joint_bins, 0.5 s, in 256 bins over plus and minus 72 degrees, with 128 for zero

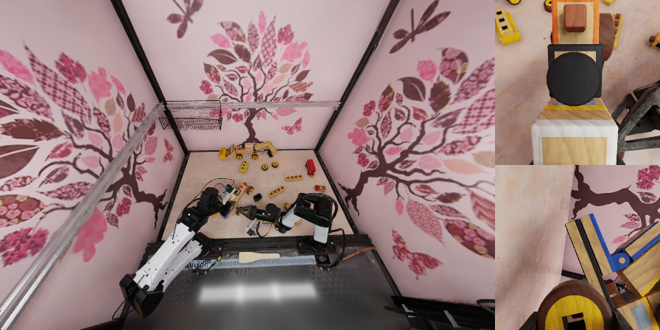R joints 64 110 27 75 -10 -103, 168 99 96, 28 95 -13, -16 18 97, 51. L joints -30 37 37 -39 12 9, 191 152 181, 54 -56 -63, -71 -70 1, 31. Camera -140 80 871, 64 -3 -77, -4 -100 0

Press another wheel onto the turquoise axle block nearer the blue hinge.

127 128 128 128 127 128 28 128 128 128 128 128 128 0
